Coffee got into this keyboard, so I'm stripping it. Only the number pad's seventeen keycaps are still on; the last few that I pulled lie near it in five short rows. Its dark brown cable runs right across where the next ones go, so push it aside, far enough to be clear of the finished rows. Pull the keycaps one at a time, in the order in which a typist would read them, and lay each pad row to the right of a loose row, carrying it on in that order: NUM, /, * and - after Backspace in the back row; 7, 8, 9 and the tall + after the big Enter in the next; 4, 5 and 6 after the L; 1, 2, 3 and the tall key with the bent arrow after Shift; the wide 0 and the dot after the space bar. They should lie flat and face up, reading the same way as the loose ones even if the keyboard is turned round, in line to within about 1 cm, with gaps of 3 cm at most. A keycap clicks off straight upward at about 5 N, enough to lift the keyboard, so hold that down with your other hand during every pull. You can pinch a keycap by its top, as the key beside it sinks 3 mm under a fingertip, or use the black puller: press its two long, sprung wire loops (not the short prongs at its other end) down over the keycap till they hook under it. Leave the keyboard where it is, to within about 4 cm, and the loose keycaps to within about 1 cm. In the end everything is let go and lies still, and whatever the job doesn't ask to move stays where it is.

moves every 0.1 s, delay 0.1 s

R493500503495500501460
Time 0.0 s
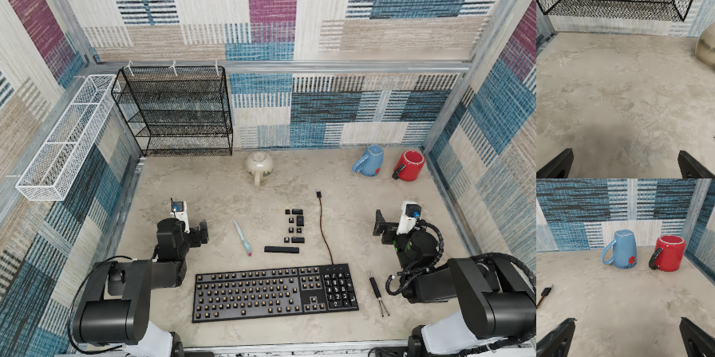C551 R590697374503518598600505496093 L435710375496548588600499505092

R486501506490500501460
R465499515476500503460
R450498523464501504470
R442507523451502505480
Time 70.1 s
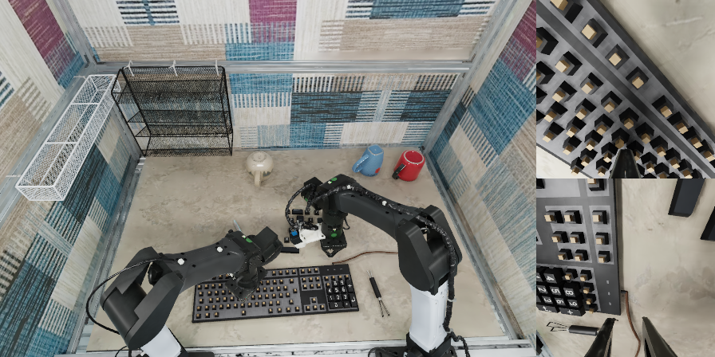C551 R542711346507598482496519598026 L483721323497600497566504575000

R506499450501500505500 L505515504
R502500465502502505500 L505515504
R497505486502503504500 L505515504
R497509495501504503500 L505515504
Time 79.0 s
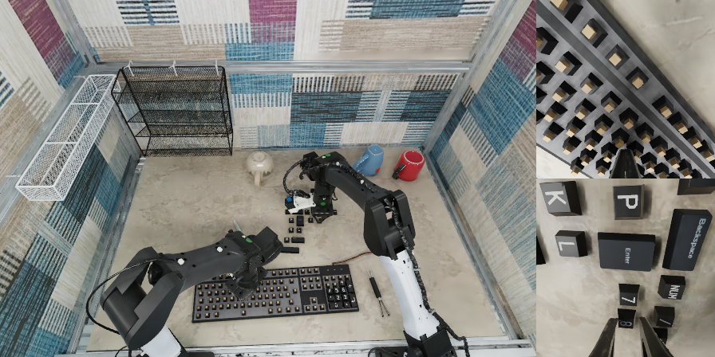C551 R538722384501600490505510599022 L483721323497600497566504575000

R505465481497499499500 L505515504
R511466457495498499505 L504515504
R514461439496497500505 L505515504
R515466427498497501500 L505515504
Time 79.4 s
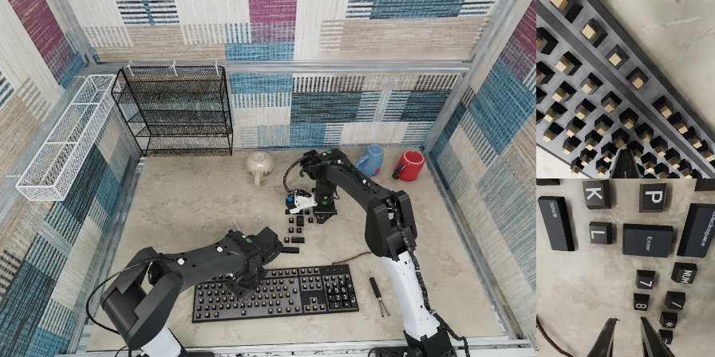C551 R540717377504599485504515599024 L483721323497600497566504575000

R511473431502497504500 L505515504
R509488434502497504500 L504515504
R509497435501498504500 L505515504
R508501436501499505500 L505515504
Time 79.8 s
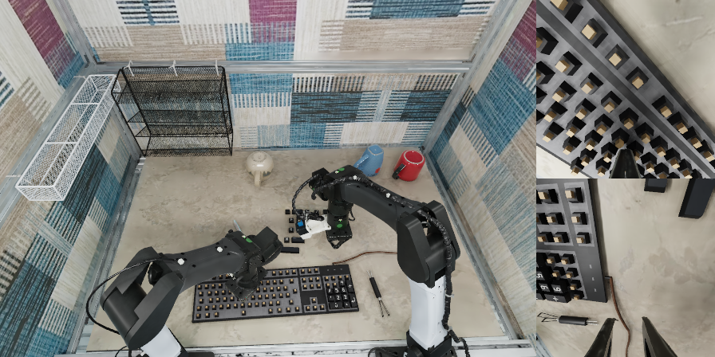C551 R546710352507598481498519598026 L483721323497600497566504575000

R508502435501500505500 L505515504
R505502450502501505500 L505516504
R502504465502502505500 L505516504
R498508484502503505500 L505516504
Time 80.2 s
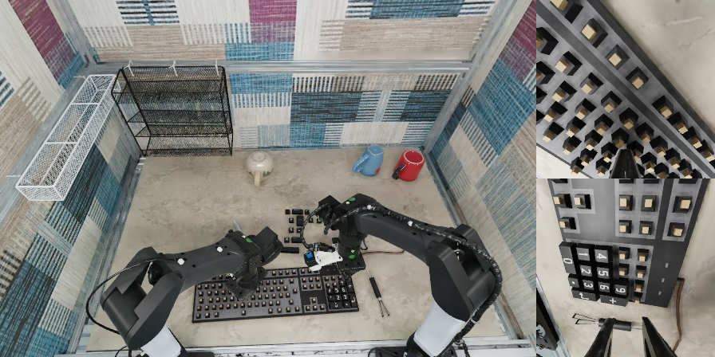C551 R550710331507598481493520598026 L483721323497600497566504575000

R498512493501503504500 L505516504
R497513498501503503500 L505516504
R497514498501502503500 L505516504
R498514497500502502500 L504516504
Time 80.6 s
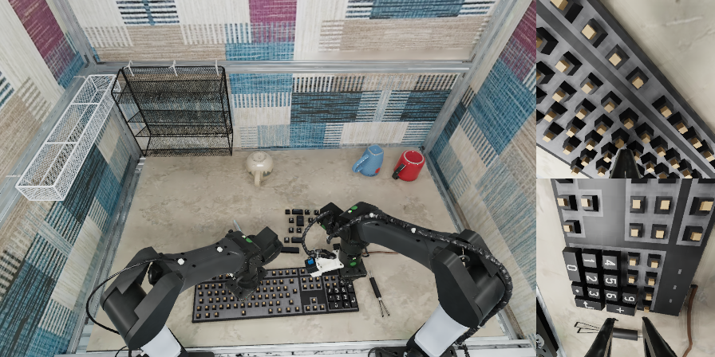C551 R550713329505598482494518598026 L483721323497600497566504575000

R499515497 L505516504
R498514497 L505516504
R499513497 L505516504
R500511497 L505516504
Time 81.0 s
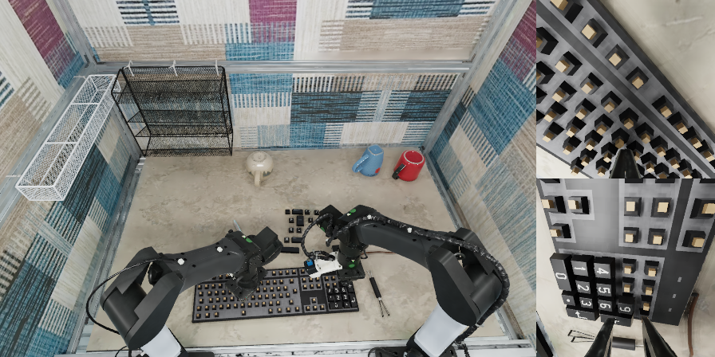C551 R550716330505598483493517598026 L483721323497600497566504575000

R500510497 L505516504
R500509496 L505516504
R501509496 L505516504
R501507495 L505516504
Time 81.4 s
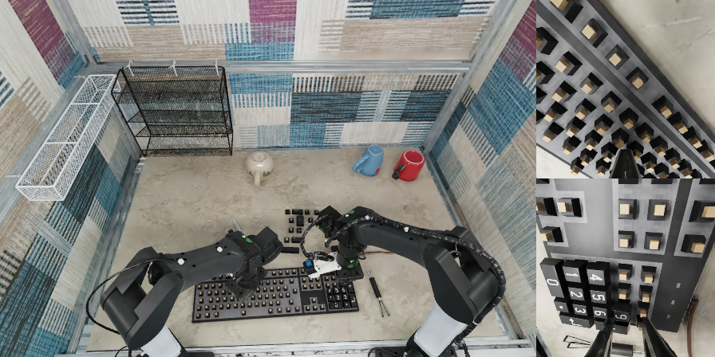C551 R549718330504599483493517598026 L483721323497600497566504575000

R501506495 L505516504
R502505495 L505516504
R502505494498502501500 L505516504
R502505494 L505516504
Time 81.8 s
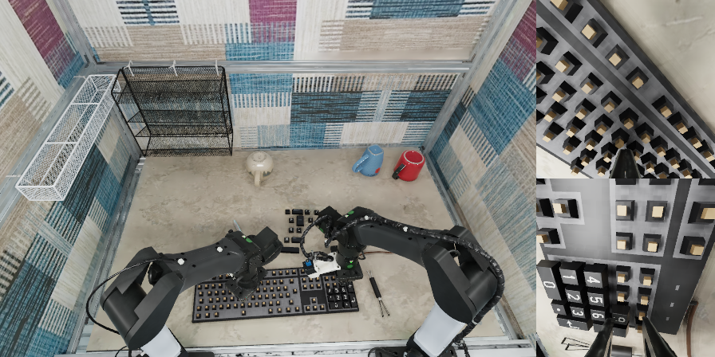C551 R549719331504599483493517598026 L483721323497600497566504575000

R501503495 L505516504
R500501498 L505516504
L505516504
L505516504
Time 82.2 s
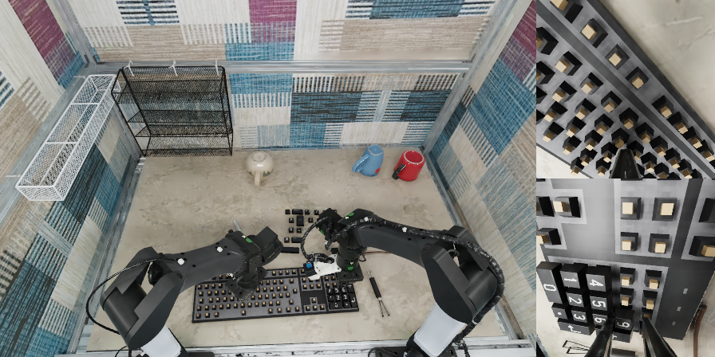C551 R550720330504598482494518598026 L483721323497600497566504575000

R500499498 L505516504
R500499498 L505516504
R500499498 L505516504
R500499498 L505517504
R500499498 L505516504
R500499498 L505517504
R500499498 L505517504
L505517504
L505517504
